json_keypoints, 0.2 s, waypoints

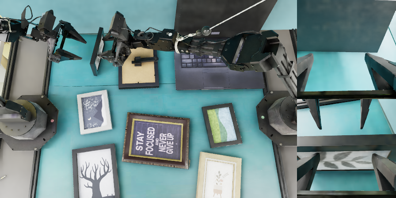R 266 199 97, 15 89 -43, 98 -18 -3, 65. L 271 284 78, -15 -86 -48, -99 16 2, 65. Camera -161 32 830, 29 0 -96, -2 -100 0
{"right": {"points": [247.4, 92.7, 149.3, 224.3, 207.0, 98.4, 307.4, 191.5, 96.2]}, "left": {"points": [288.8, 387.9, 135.4, 228.8, 291.2, 78.5, 312.3, 277.3, 77.1]}}

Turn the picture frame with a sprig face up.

{"right": {"points": [248.4, 122.6, 136.3, 225.0, 237.0, 85.7, 308.3, 222.3, 84.8]}, "left": {"points": [290.3, 389.5, 136.4, 230.7, 292.3, 80.0, 314.2, 278.6, 79.0]}}
